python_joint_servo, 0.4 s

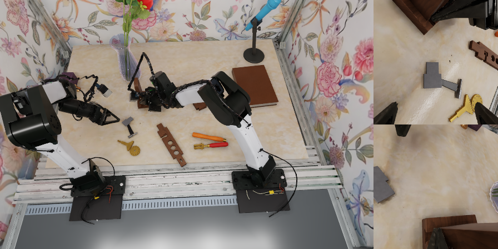R joints 45 130 80 10 -21 -44, 356 155 37, 25 77 -59, 92 0 39, 0. L joints 17 100 57 -57 43 57, 272 270 66, 10 -70 -71, -61 -61 51, 93. Camera -191 -34 829, 47 -1 -88, -4 -100 -1
right.servo_j([0.792, 2.262, 1.402, 0.176, -0.374, -0.775])
right.gripper.move(0.000)
left.servo_j([0.303, 1.750, 0.988, -0.989, 0.757, 1.001])
left.gripper.move(0.093)

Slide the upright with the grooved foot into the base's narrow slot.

right.servo_j([0.815, 2.125, 1.304, 0.117, -0.336, -0.750])
left.servo_j([0.283, 1.716, 0.970, -1.122, 0.760, 1.245])
left.gripper.move(0.094)
